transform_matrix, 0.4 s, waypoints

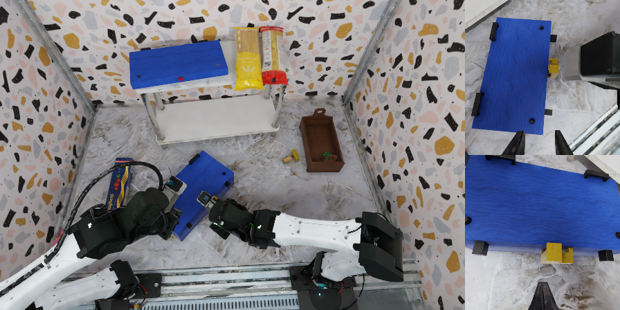R 186 23 130, 55 46 -70, 74 -65 16, 0. L 159 131 227, 51 -39 -77, -60 -80 1, 29. Camera -121 -12 949, 53 -3 -85, -5 -100 0
right matrix: 0.379 0.743 0.552 0.186 0.605 -0.650 0.460 0.023 0.700 0.160 -0.696 0.130; gripper: 0.000
left matrix: 0.620 -0.596 0.510 0.159 -0.454 -0.803 -0.386 0.131 0.639 0.008 -0.769 0.227; gripper: 0.029

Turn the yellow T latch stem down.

right matrix: 0.357 0.718 0.598 0.188 0.630 -0.657 0.413 0.036 0.689 0.229 -0.687 0.129
left matrix: 0.620 -0.597 0.509 0.159 -0.455 -0.802 -0.387 0.131 0.639 0.008 -0.769 0.227; gripper: 0.030
